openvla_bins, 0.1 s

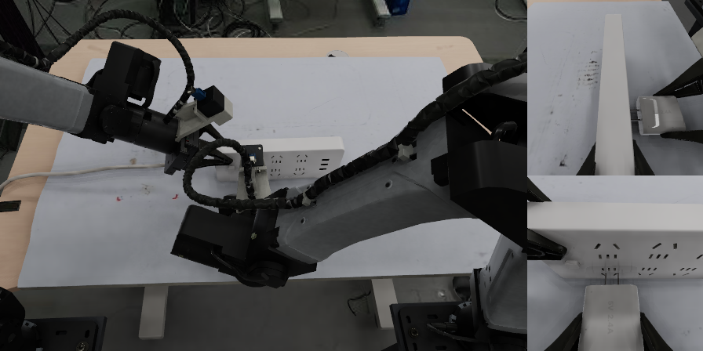R -15 38 609, -4 -36 93, 100 -5 2, 48. L -64 -36 613, 83 26 49, 6 84 -54, 26. Camera 566, 2 -54 -84

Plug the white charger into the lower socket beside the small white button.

127 127 128 128 128 128 102 128 128 127 128 128 128 38
